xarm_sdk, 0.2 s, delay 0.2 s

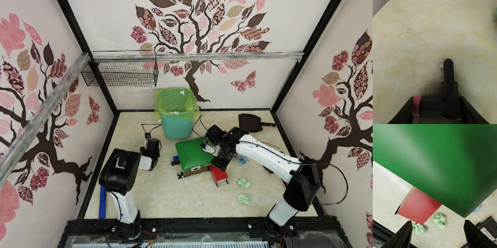R 258 -105 151, 16 -3 -99, 81 -57 14, 68. L 421 289 20, 73 29 -61, 26 -96 -14, 56. Camera -124 62 889, 64 0 -76, -2 -100 -1
right.set_servo_cartesian([257.8, -105.3, 150.8, 171.7, -3.8, 55.1])
right.set_gripper_position(629)
left.set_servo_cartesian([420.5, 289.3, 20.2, -167.0, -50.9, 4.9])
left.set_gripper_position(518)

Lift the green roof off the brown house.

right.set_servo_cartesian([252.1, -65.6, 159.9, 172.6, -10.9, 37.8])
right.set_gripper_position(627)
left.set_servo_cartesian([420.6, 289.3, 20.2, -167.2, -51.0, 4.9])
left.set_gripper_position(142)
